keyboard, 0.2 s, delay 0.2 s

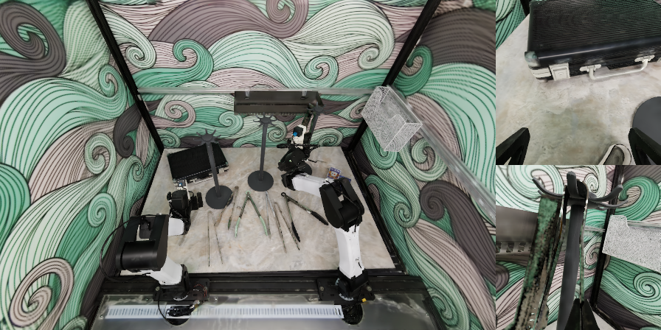R 266 582 664, 62 -24 74, 74 -14 -66, 2. L -284 823 506, -16 51 85, 98 1 18, 94. Camera 887, 0 76 65, 100 0 0

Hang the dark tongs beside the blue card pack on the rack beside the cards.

R> w1 z17
